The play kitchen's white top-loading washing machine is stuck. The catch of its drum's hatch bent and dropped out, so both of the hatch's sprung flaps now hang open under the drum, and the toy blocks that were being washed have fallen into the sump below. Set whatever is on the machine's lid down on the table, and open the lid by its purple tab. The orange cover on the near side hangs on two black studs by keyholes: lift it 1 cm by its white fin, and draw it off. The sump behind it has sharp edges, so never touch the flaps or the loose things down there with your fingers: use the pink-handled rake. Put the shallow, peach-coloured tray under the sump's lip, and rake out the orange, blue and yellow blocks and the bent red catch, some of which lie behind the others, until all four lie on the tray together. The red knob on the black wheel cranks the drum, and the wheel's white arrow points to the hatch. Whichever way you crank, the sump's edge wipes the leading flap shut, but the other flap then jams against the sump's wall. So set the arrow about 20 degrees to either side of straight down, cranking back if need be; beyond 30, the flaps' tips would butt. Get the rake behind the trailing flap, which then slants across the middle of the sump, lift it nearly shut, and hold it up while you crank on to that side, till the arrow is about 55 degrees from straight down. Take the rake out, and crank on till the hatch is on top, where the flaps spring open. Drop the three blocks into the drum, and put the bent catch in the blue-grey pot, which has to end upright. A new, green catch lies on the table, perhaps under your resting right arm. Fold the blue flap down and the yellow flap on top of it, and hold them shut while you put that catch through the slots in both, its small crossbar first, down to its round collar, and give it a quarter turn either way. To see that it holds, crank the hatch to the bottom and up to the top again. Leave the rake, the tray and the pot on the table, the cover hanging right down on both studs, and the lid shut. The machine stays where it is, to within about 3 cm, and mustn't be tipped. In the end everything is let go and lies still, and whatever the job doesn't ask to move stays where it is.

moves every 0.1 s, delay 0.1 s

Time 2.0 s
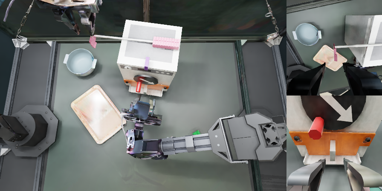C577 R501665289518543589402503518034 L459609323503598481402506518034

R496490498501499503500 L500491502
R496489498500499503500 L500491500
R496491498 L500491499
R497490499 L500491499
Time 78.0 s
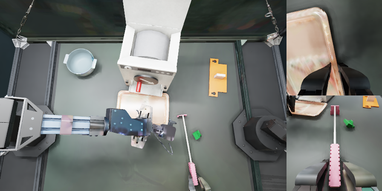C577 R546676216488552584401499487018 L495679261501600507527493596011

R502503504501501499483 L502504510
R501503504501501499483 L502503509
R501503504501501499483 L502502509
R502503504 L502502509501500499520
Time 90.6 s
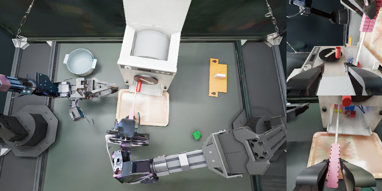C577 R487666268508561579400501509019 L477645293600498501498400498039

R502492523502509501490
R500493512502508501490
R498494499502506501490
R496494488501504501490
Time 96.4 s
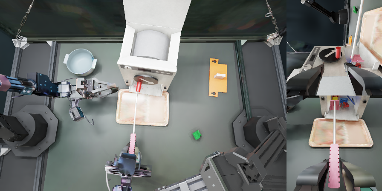C577 R488663246510561579401503510018 L477645293600498501498400498039

R490489528500503503490
R491489526500503503490
R492489519500502503490
R494491514
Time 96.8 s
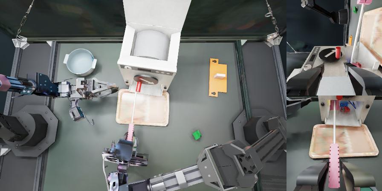C577 R487662254513560579401503514018 L477645293600498501498400498039

R495491508
R495491505
R496491504
R496491504
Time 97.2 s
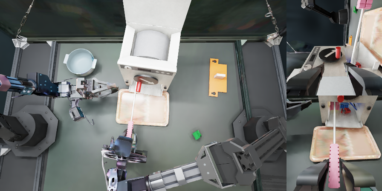C577 R486662255512560579401502514018 L477645293600498501498400498039

R496491504
R497491504
R496492504
R496491504
R497491504
R497491504
R496491504
R496491504
R497492504
R497491504
R497491504
R496491507
R496492510
R496493518499502502490
R496494523500503502490
R498495530500503501490
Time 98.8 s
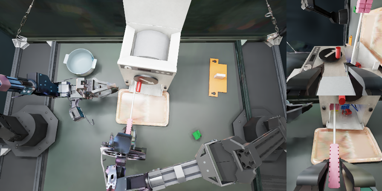C577 R485662260513561579401501515018 L477645293600498501498400498039

R499495533
R502495536
R504495537
R504495535
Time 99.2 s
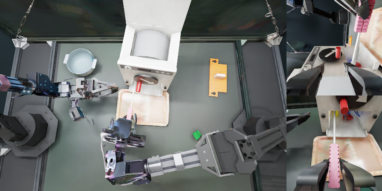C577 R486662271514561578402501517018 L477645293600498501498400498039

R504496533
R503495524
R502496517
R501496509
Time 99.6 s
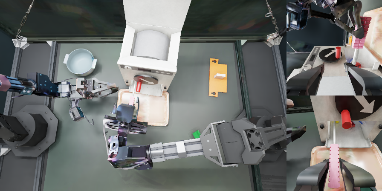C577 R487661280514561578402501517018 L477645293600498501498400498039

R500496504
R500496503
R500496503
R500497502
R500496502
R500496503
R500497501
R500496503
R499496502
R500496503
R500496503
R500496503
R499496502
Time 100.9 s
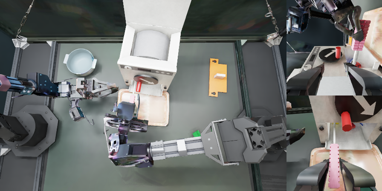C577 R488661281514561578401501517018 L477645293600498501498400498039

R499495502
R500496503
R499497501
R500497501
R500497501
R499498501
R500499501499500501490
R501500501498501501490
R502502501497501501490
R502502502
R502502503497500501490
R502501502
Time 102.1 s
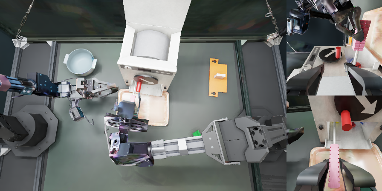C577 R488662281514563577401501517018 L477645293600498501498400498039

hold
R500501500
R500501498
R500501495
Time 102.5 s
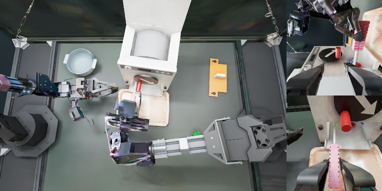C577 R488662281513563576401501517018 L477645293600498501498400498039

R499502492
R499502489
R497502485
R497503482
R496505482
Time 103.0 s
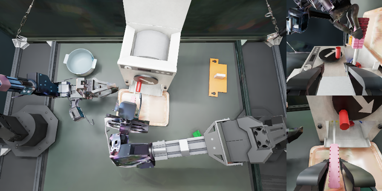C577 R488661278514564576402500517018 L477645293600498501498400498039

R497505483
R497505485499500500490
R497505486
R498505487
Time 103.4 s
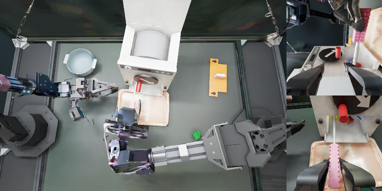C577 R487661274513564575402500517018 L477645293600498501498400498039

R498506487
R497505488
R497505489
R498505490
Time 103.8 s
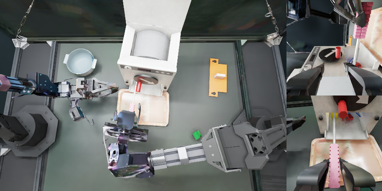C577 R487662272513565575402500517018 L477645293600498501498400498039

R498505492
R499505494
R499504495
R499504496
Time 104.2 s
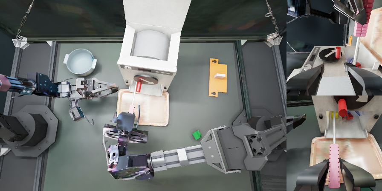C577 R487662271513565575402500517018 L477645293600498501498400498039

R499504495
R499504496
R499504496
R499504495
R499503496
R499502497
R499501499
hold
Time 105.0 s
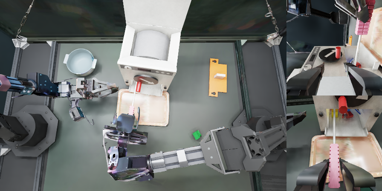C577 R487663270513565575401500517018 L477645293600498501498400498039

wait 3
R500501497499500500490
R499502494498500500490
R498502486
R497503479497500500490
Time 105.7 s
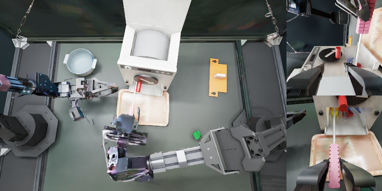C577 R486663268513566574402500518018 L477645293600498501498400498039

R497502470
R497501466498498500490
R499501463500496500490
R501501463500496500490
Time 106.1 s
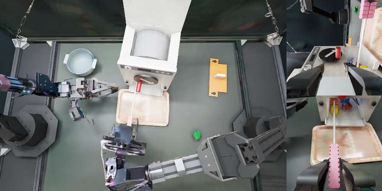C577 R485664257512568573401501516018 L477645293600498501498400498039

R503499463500495500490
R504499463500495500490
R504499465501494500490
R505499464501494500490
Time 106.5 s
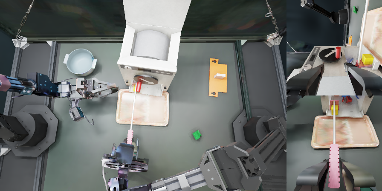C577 R487664244507567574400501509018 L477645293600498501498400498039

R505499467501494500490
R505498470500494500490
R503499478500496500490
R503500486501497500490
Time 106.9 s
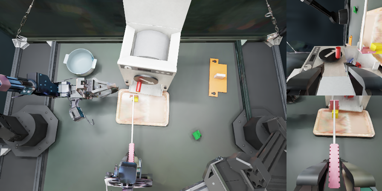C577 R488663233502567574400501502018 L477645293600498501498400498039

R501499494
hold
hold
hold
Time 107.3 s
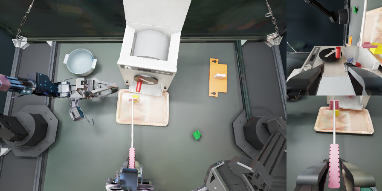C577 R488663231501566575400500501018 L477645293600498501498400498039

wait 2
R500499507501501500490
R500498513502503499490
R498496528502506500490
R497496542503508500490
R495496552502509500490
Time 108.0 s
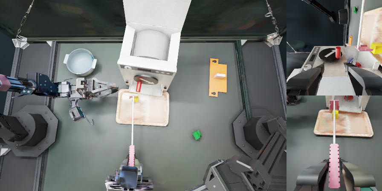C577 R488663236504564576400501504018 L477645293600498501498400498039

R495496556501509500490
R497494556501507500490
R499492554500505501490
R502492553500503501490
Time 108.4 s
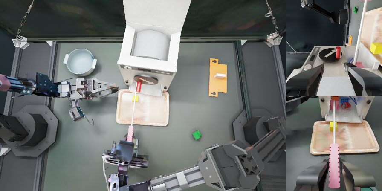C577 R487663255511563577401501514018 L477645293600498501498400498039

R503492554500503501490
R504492553499503501490
R504493550
R505494539
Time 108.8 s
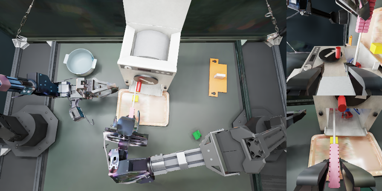C577 R488663272514563576401501517018 L477645293600498501498400498039

R506495527
R507495518
R508495517
R513495516
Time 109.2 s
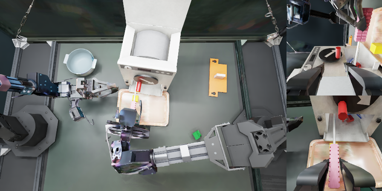C577 R489663274512564576401501514018 L477645293600498501498400498039

R518496516500503501490
R522497514499504501490
R526498514499505500490
R526500514498505500490
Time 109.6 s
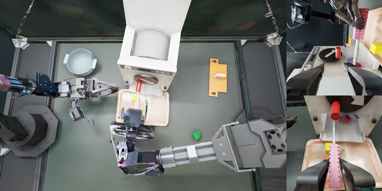C577 R494663274510565575401501513018 L477645293600498501498400498039

R524502514497505500490
R518503514497504501490
R515503514497504501490
R511502514498505500490
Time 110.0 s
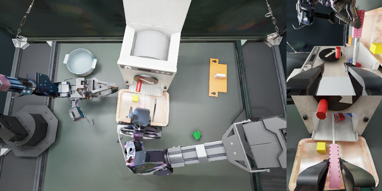C577 R499664273510567574401500513018 L477645293600498501498400498039

R508502515499505500490
R507501514499504500490
R507500514499504500490
R507500515500504499490
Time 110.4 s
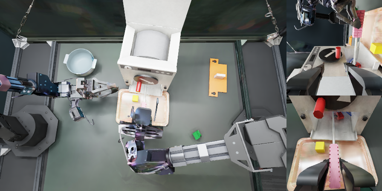C577 R499664273510568573401500513018 L477645293600498501498400498039

R506500515500504500490
R507500515500504499490
R506500514500504500490
R506500514500504499490
R506500514500504499490
R506501514499504499490
R507500515500504499490
R507500515500505500490
R506500514500504500490
R506500514500504499490
R504500512500504499490
R502500511500504499490
R497500507500504499490
R492501502500504499490
R487501499500503499490
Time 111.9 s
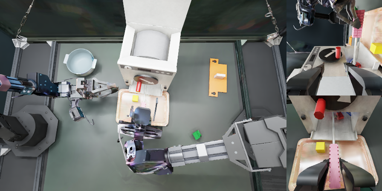C577 R497663273512568573401500516018 L477645293600498501498400498039

R484501495
R483499494502501500490
R482497493503501500490
R483494494504500499490
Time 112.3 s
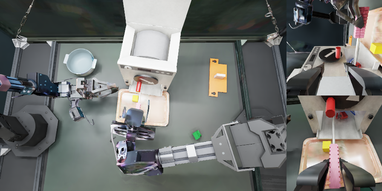C577 R492663272514566574402500518018 L477645293600498501498400498039

R484492494504500499490
R488493496503500500490
R492494498503500500490
R495497498
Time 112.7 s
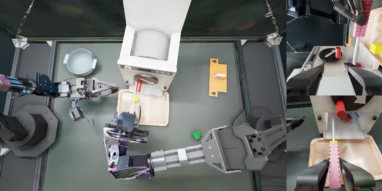C577 R487661271514563576402500518018 L477645293600498501498400498039

R498498498
R499499498
R499498499
hold
R499498498
R499498498
R499499499
R499499498
R499498499
R499499498
R499499498
R499499499
R499499498
R499499498
R499499499
R499498501
R499498503500500500490
R500498507500502500490
R501498513
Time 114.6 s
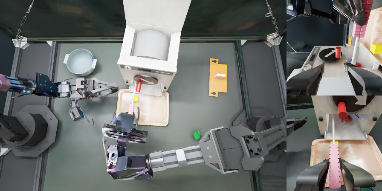C577 R487661271515562577402500518018 L477645293600498501498400498039

R503499519501503500490
R504500522
R505499521
R505499518
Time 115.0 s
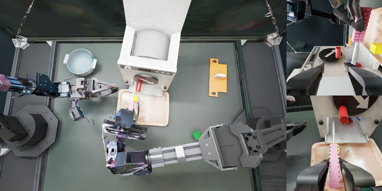C577 R487662276516561577402501520018 L477645293600498501498400498039

R504496515
R504495515
R504494514
R505494514
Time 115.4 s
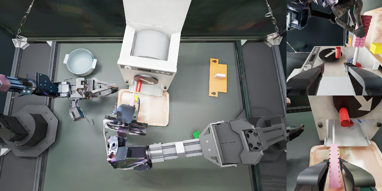C577 R488662279516561577402501520018 L477645293600498501498400498039

R505495514
R504495511
R503495508
R503495506
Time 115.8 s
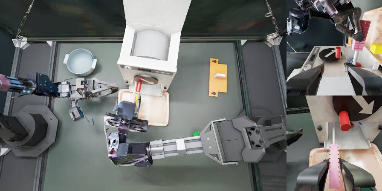C577 R488662281516561577402501520018 L477645293600498501498400498039

R503495505
R503495506
R502496505
R502497505
